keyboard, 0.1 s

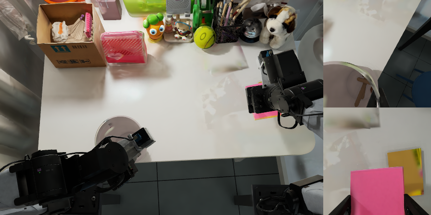R 237 778 270, -4 94 35, 99 -2 15, 70. L -97 702 104, 48 81 34, 54 3 -84, 4. Camera 851, -5 95 30, 100 5 0

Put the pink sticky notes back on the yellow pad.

R> d6 f2 w5 i1 q1 x5 L> d1 f2 w7 e1 x4
